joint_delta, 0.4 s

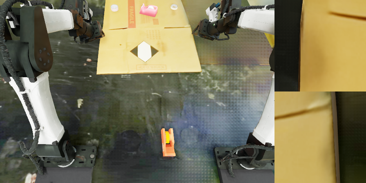R joints 3 131 100 -23 -17 13, 567 -230 70, 55 32 -78, 4 -93 -36, 46. L joints -1 123 89 -20 16 -15, 537 261 70, 56 -27 -78, 5 -93 36, 46. Camera -38 75 596, 46 -1 -89, 1 -100 2

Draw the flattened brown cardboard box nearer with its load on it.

R521536464565510520499 L491539458577500497499
